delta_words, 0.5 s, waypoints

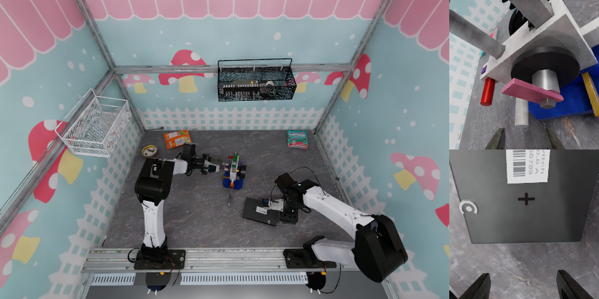R 272 827 289, 0 100 -1, 26 1 97, 62. L -26 810 553, 92 35 19, -12 70 -70, 36. Camera 876, 0 78 63, 100 0 0

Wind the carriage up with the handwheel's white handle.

R right 0 tipaway 0 close 1 L right 5 up 2 away 2 tipaway 0 open 1
